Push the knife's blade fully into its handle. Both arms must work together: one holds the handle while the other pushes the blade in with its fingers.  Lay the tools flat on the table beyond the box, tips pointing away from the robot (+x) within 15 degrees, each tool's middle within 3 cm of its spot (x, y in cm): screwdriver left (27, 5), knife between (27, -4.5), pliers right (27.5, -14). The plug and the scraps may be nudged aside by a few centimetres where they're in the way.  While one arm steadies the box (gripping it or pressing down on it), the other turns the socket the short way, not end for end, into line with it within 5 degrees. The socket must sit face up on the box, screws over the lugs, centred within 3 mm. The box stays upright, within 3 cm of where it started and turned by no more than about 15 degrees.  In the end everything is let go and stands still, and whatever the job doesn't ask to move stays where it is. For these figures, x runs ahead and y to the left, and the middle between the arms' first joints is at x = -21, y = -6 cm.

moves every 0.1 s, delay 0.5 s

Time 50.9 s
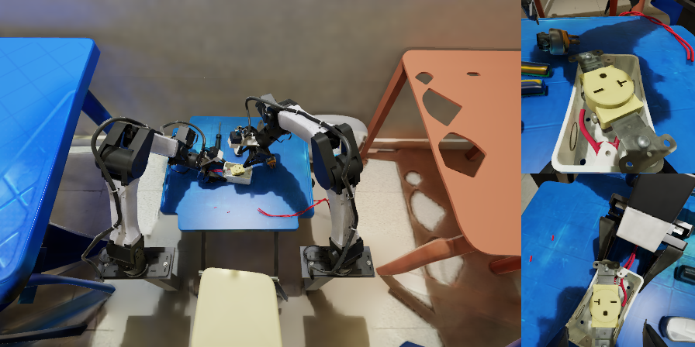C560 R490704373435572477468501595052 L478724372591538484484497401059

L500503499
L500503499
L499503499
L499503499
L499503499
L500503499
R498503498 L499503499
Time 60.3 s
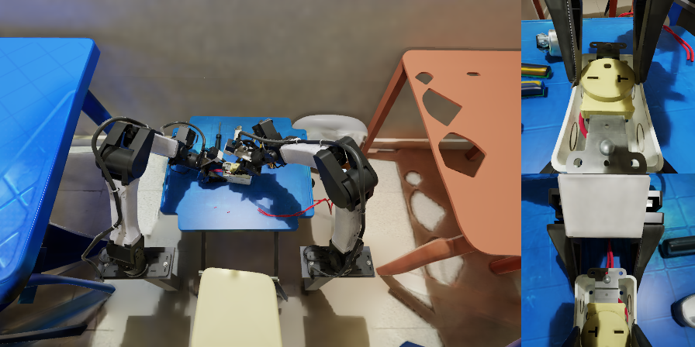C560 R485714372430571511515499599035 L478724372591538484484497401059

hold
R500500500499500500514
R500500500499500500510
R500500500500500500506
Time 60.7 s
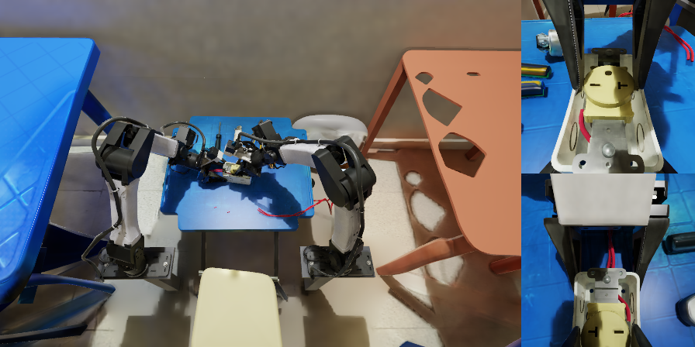C560 R485715372431572510515500599035 L478724372591538484484497401059

hold
hold
hold
R500494500501500501500
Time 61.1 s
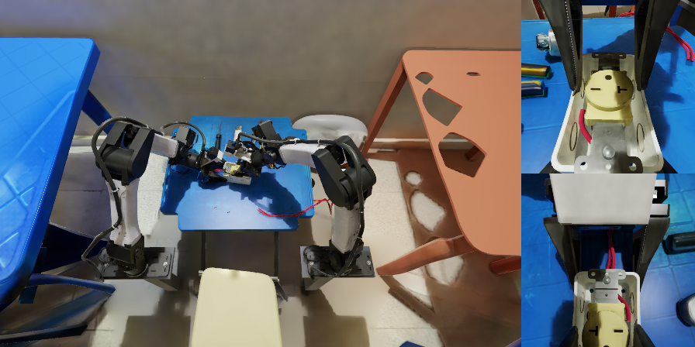C560 R485715372431572510515501599042 L478724372591538484484497401059

R499489501502500502500
R499475502505500504500
R498463503508500505500
R505455505509501506500 L500499501499500500521
R513454505509502506500 L500497501499500500521
R528465503505504504505 L498490503500500498514
R542475502501506502506 L495484507
R557480502500508500510 L490476508
R564478501500509500507 L486469512
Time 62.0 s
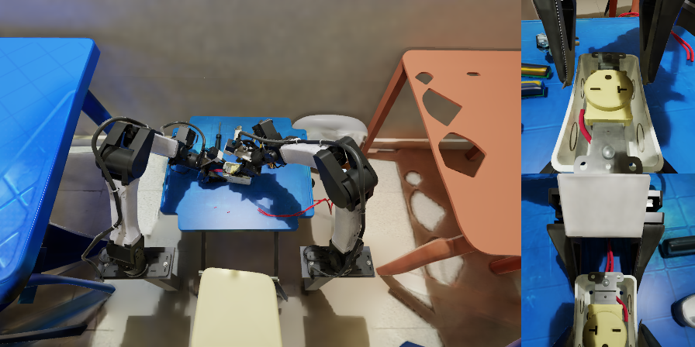C560 R485712372430570512515498599045 L478725372591538484484497401062

R569475501501509501510 L482462517505498498500
R571474501502508501508 L481455522509498497500
R568476500502507501510 L479448524512495499500
R564478499502506501507 L479441526515493499500
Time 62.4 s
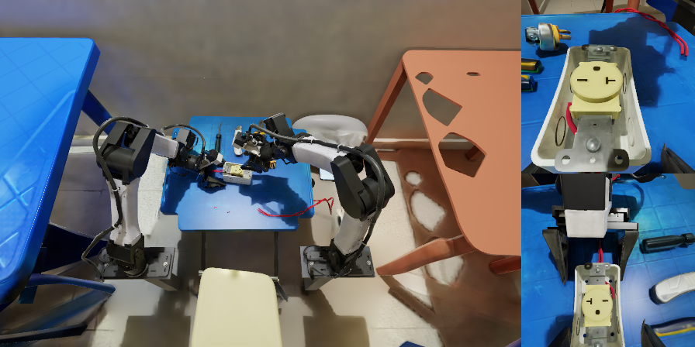C560 R494704373429568517520497598052 L477726369591538482482495402080

R552480499503504501507 L471430524514485504500
R543479502505503501500 L463427518511478509500
R529477505508501501500 L454426512506471514500
R521475508509500501500 L449426511503466517500
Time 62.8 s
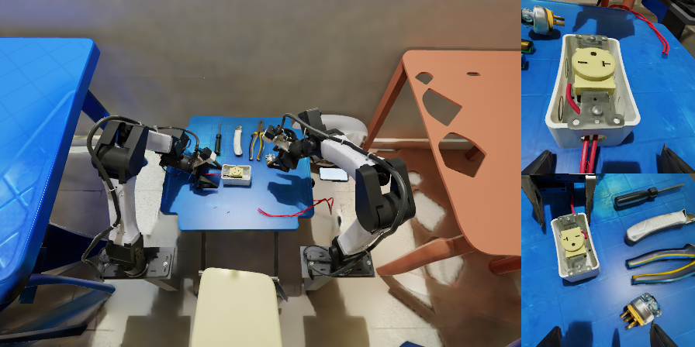C560 R518699374433571522534502594065 L470724367589541479485483403080

R511476507509499501500 L453434509501468515495
R506479507508499501500 L459443507500471513495
R503481505507499500500 L471456507501477508500
R502481505507499500500 L479458510504482505500
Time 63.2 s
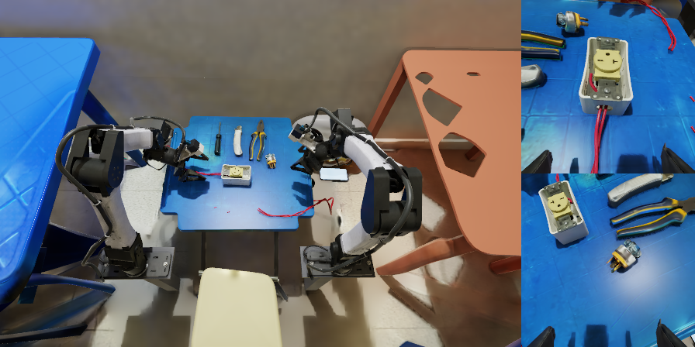C560 R536699372436573523542508590073 L459712370585553495500491400080

R502481506507500501500 L489461512506488501500
R502482506506500501500 L496462512508493498500
R502485505505500501500 L501462513509496495500
R501491502 L503460513510497494500
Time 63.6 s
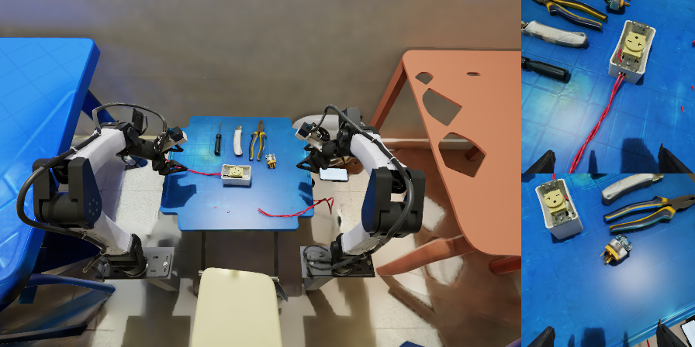C560 R540697372436573525542506591073 L444699370569571516530492405075

R500497500 L504460513510497494500
L504459513511498494500
L504465510509498494500
L505477505505500494500
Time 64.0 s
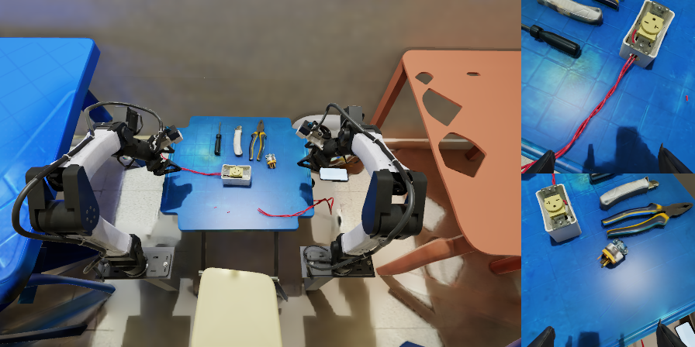C560 R540694373435571527541503591073 L439699369561577519540491409075

L504490501502500496500
L503497500
hold
hold
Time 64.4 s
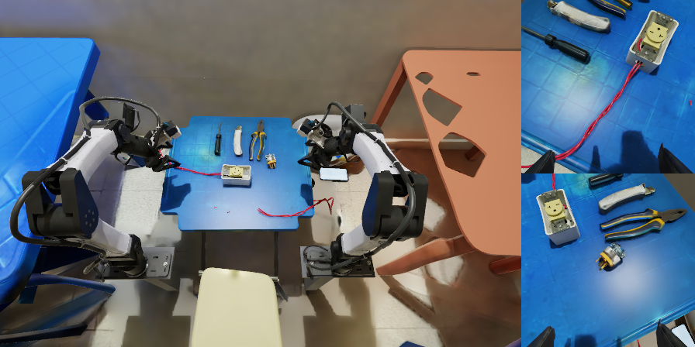C560 R540693374435571528541501591073 L439693372561575525542496409075

hold
hold
hold
hold
